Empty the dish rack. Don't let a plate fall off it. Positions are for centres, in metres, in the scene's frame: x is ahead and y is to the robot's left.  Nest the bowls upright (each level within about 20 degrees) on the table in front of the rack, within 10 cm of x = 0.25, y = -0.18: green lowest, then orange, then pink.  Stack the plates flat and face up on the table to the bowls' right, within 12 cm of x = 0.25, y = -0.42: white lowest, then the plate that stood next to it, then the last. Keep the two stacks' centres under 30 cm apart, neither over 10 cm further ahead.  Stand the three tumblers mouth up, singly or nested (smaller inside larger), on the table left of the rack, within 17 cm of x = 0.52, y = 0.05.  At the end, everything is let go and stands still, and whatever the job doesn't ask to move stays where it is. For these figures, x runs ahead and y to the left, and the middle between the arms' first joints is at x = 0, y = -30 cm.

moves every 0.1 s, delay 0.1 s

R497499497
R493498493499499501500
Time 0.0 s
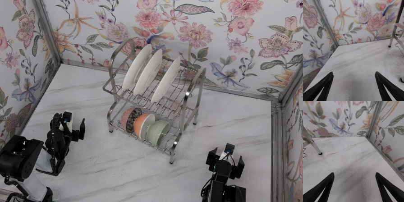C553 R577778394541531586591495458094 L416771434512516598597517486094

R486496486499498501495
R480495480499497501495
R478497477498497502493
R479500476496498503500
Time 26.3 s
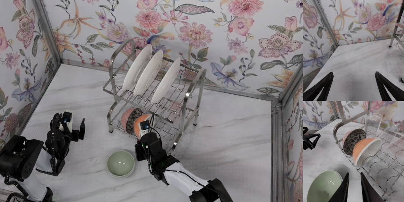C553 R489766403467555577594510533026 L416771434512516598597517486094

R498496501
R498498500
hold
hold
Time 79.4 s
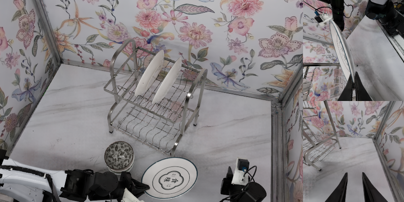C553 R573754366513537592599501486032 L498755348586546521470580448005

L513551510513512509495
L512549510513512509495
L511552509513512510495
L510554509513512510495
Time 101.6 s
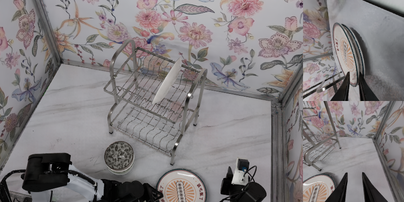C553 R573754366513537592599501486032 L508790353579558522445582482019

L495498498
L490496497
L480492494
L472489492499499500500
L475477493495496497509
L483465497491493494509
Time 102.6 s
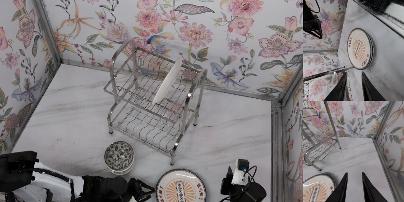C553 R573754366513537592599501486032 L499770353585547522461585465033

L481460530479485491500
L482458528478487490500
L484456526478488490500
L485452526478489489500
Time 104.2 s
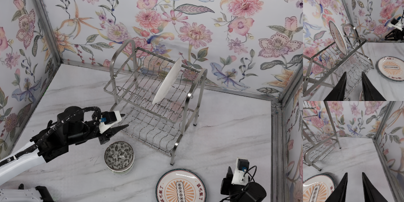C553 R573754366513537592599501486032 L479710393587523545537531412033

L530482524484494493500
L525489519489495495500
L517491514493495497500
L515488511496496497500
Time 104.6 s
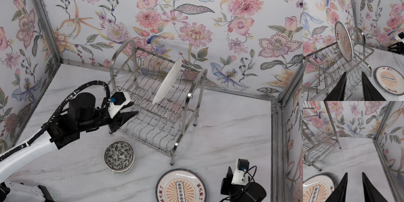C553 R573754366513537592599501486032 L488707400586525545542516411033

L513487510498496497500
L511489508498497498500
L509491508499497499500
L509490508499497499500
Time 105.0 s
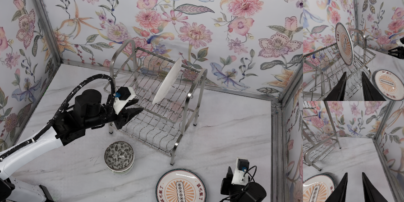C553 R573754366513537592599501486032 L491705402586525545544512411033

L509491507
L509493507499498499500
L507495506
L504496505
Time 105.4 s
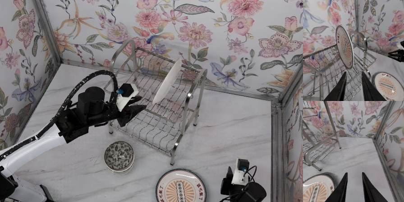C553 R573754366513537592599501486032 L493704403585524546545510411033

L503494504
L502493503
L502493503
L502494503
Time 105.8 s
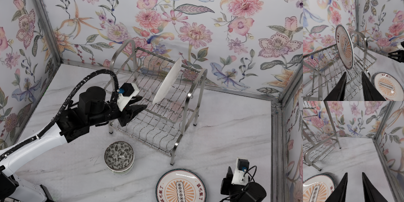C553 R573754366513537592599501486032 L494704403585524546545509411033

L502496503
L501500502
L501502501
L500502500
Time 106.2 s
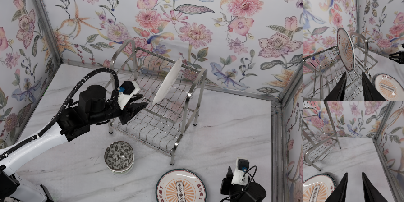C553 R573754366513537592599501486032 L494703404585524547546509412033

hold
hold
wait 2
L505500502501499500500
L511502505502498500500
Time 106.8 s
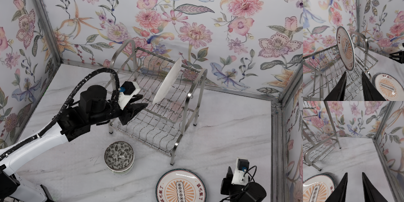C553 R573754366513537592599501486032 L494703404585524547546510412033

L521504511502497501500
L527506516502496500500
L528503519503496499500
L525500518503497498500
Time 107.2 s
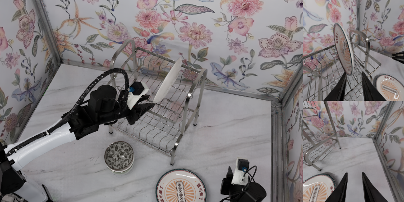C553 R573754366513537592599501486032 L502707407583528549548511413033

L519495515503498497500
L515492512503498496500
L509491507503499496500
L505492504502499496500
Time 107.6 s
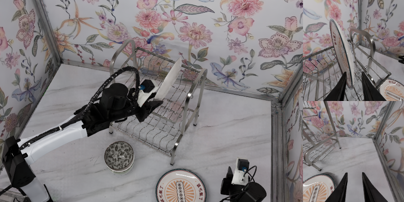C553 R573754366513537592599501486032 L508708411582527550549512414033

L501492502502500497500
L500492500502500497500
L500492500502500497466
L499493500502500497466
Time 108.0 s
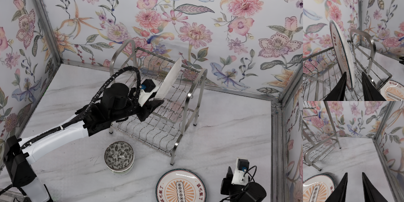C553 R573754366513537592599501486032 L508708411582527551549512414013

L500493500502500497486
L500494499501500497495
L500494499501500497495
L500494499501500497495
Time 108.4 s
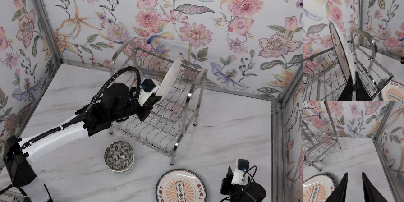C553 R573754366513537592599501486032 L507708412581527552550513414005

L500491498501500497495
L499489498501500497495
L499483496501500497495
L498477494501500497495
L499468493501500497495
L501459492501500497495
L504448492502501495495
L506438491504501493495
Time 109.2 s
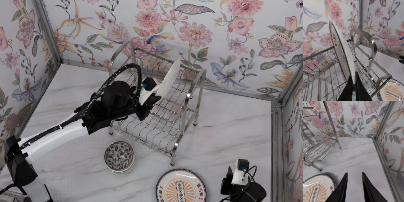C553 R573754366513537592599501486032 L508706410579533551550512414005

L506429491505501492495
L505425492506500491495
L502438496506500491495
L497456499506499492495
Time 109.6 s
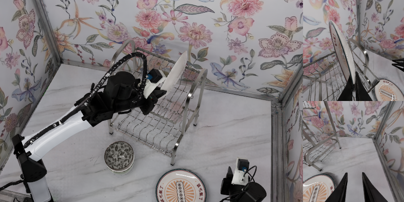C553 R573754366513537592599501486032 L512691407582531549548511413005

L494473501505498494495
L496478502504498494495
L497474503505498493495
L498470503506498491495
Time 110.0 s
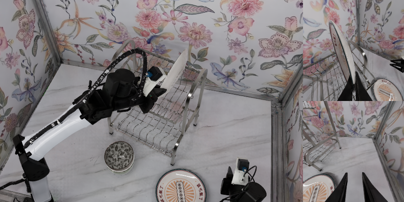C553 R573754366513537592599501486032 L511692407581534548548511413005

L498469503507499491495
L498470502506499491495
L499472501506499491495
L500476500505500493495
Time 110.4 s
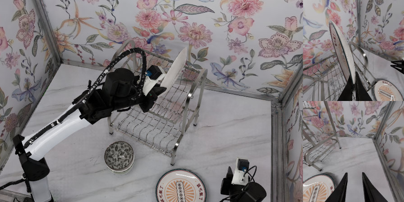C553 R573754366513537592599501486032 L511689407581530550549512414005

L499483500504500495495
L498489499502500497495
L499496499
L498500499
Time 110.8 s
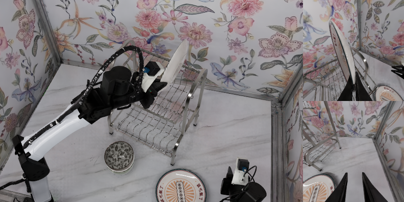C553 R573754366513537592599501486032 L511685408582524551550512414005

L498501499
L498501498
L498501498
L498501499
L498501499
L498501499
L498501498
L498501499
L499501498
L499501499
L499502499
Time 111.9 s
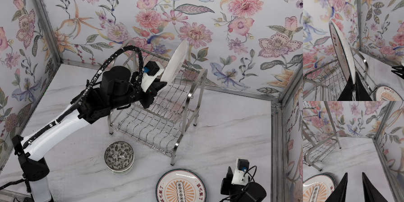C553 R573754366513537592599501486032 L511684408582524551550512414005

L499503500
L500503499
L500503499
L500503500
L500503500
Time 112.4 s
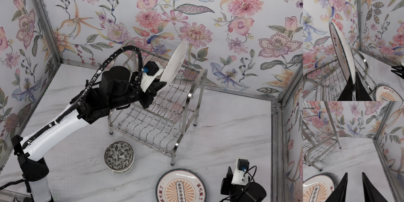C553 R573754366513537592599501486032 L511684407582524551550512414005

L501503500
L501502500
L495502491
L490502481
L484501469
L481496462
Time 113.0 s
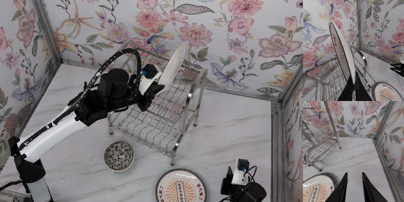C553 R573754366513537592599501486032 L508686403582527550549513414005

L479494461
L485495476501498498495
L486499479500497498495
L488505478499496500495
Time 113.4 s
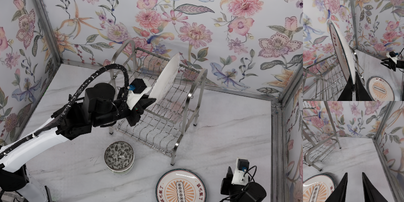C553 R573754366513537592599501486032 L501682389585523548546514412005

L486510473498496501495
L491507479498497501495
L491507477500497501495
L491510476502497503495
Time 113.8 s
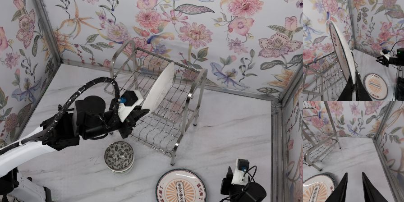C553 R573754366513537592599501486032 L496682379585522547545514412005

L490515471503497505495
L495517465505500507495
L497519466508501508495
L499522468510501510495
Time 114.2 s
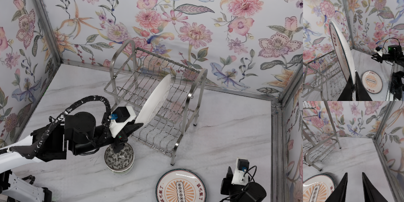C553 R573754366513537592599501486032 L492683365587522544541519411005

L502526469512501512495
L504526468513502513495
L505527469514502513495
L506534473516503514495
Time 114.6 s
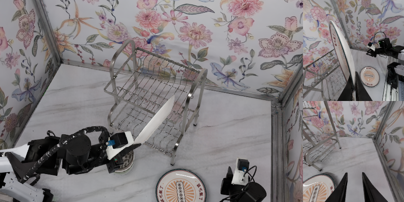C553 R573754366513537592599501486032 L491687351589523539531531410005

L507541477517503515495
L508538485515502513495
L512540492515502511495
L514541498515502509495
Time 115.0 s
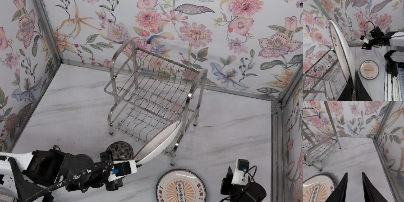C553 R573754366513537592599501486032 L492698343589530534518547414005

L515544500515503509495
L517545501514504509495
L518544500513506508495
L518544500513507507495
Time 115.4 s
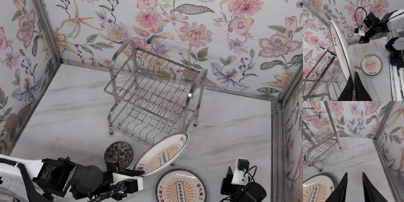C553 R573754366513537592599501486032 L494713342588534534507560421005

L515531501509505505495
L515530501509505504495
L517531501509506504495
L519541501511507505495
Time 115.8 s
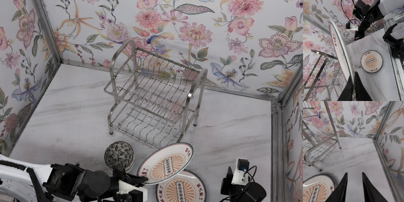C553 R573754366513537592599501486032 L497723342588536531498568427005

L516536501509505506495
L517539501509506507495
L519541502510506507495
L520547504511507508495
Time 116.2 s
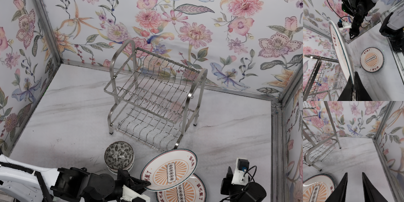C553 R573754366513537592599501486032 L499733343588538528489575435005

L519554506513508511495
L518555508514509512495
L516547507512509509495
L516545509513509509495
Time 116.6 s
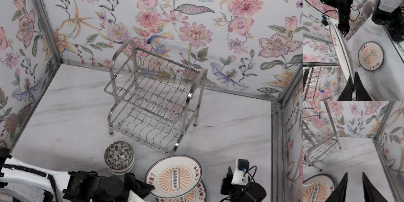C553 R573754366513537592599501486032 L501748345586545526474581447005

L516544511513510509495
L515539510511509508495
L514543511512509509495
L513547511513510510495
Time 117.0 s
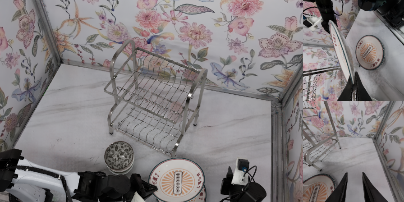C553 R573754366513537592599501486032 L504758349584549524462584461005

L512542509511509508495
L511547511511510509495
L511548511512510509495
L511540509509508507495
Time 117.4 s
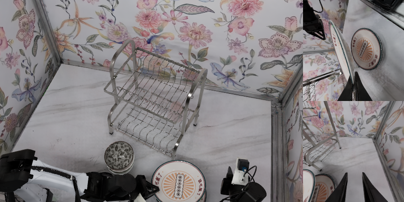C553 R573754366513537592599501486032 L506769353582553523452584476005

L508541506507506507495
L506538504505505505495
L506536504504504504495
L504530504501502503495
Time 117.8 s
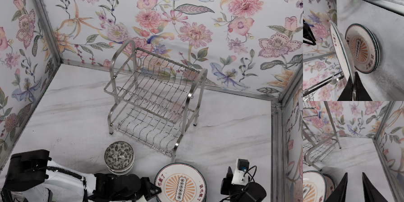C553 R573754366513537592599501486032 L508778354580555522446583487005

L502528503
L502526502
L502527501
L501529501498499502495
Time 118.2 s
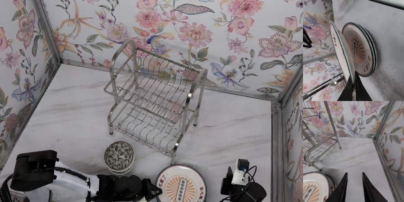C553 R573754366513537592599501486032 L509781355581555522446583490005

L499528502498499502495
L499526502497499502495
L499522501497499502495
L500520501497498502506
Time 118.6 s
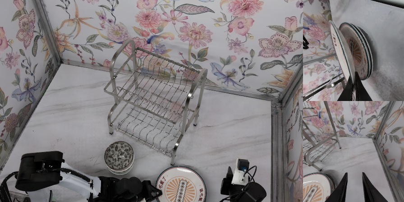C553 R573754366513537592599501486032 L509785355581555522446583490005

L500519501497498502500
L500519501497498503514
L500518501497498503505
L498520502497498505510
